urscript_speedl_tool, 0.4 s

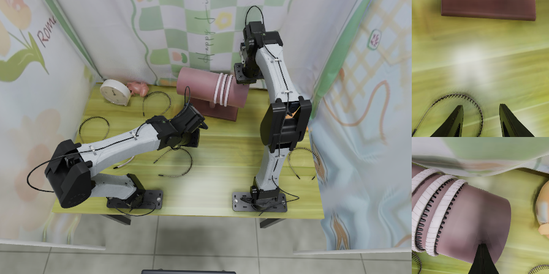R 156 676 587, -5 96 26, 99 1 14, 0. L -45 764 398, 21 87 44, 97 -13 -20, 42. Camera 885, 1 89 46, 100 -2 0

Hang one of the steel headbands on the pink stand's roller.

speedl(in_tool([0.000, 0.000, 0.000, 0.00, 0.01, 0.00]), a=5) # right
rq_move(255) # right
speedl(in_tool([-0.110, 0.004, 0.024, -0.02, 0.03, -0.03]), a=5) # left
rq_move(137) # left
